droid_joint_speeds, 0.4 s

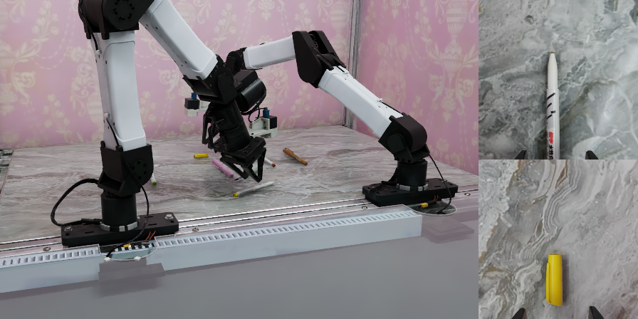R joints 27 149 136 -61 -25 -66, 463 14 43, 2 49 -87, 99 9 7, 38. L joints -65 86 41 -17 -1 -1, 140 7 41, 21 -41 -89, -90 -44 -1, 35. Camera -898 383 376, 91 -31 -26, -32 -95 0

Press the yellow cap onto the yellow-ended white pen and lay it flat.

[0.02, 0.05, -0.05, 0.10, 0.01, 0.02, 0.58, -0.01, 0.14, -0.03, 0.18, 0.00, -0.01, 0.61]
